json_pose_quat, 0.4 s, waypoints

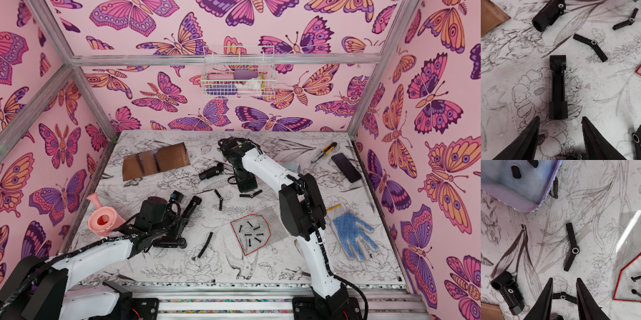R 402 -73 72, 17 -10 -98, -95 -26 -14, 27. L 282 167 54, 60 -32 -74, -47 -88 0, 53. Camera -116 -51 884, 62 0 -78, 0 -100 -1
{"right": {"position": [0.402, -0.073, 0.072], "rotation": [0.016, -0.788, 0.607, -0.099], "gripper": 0.027}, "left": {"position": [0.282, 0.167, 0.054], "rotation": [0.088, 0.904, -0.225, 0.353], "gripper": 0.053}}

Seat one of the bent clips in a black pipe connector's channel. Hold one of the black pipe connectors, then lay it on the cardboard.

{"right": {"position": [0.394, -0.062, 0.058], "rotation": [-0.017, -0.770, 0.635, -0.059], "gripper": 0.026}, "left": {"position": [0.290, 0.165, 0.065], "rotation": [0.089, 0.899, -0.220, 0.369], "gripper": 0.052}}
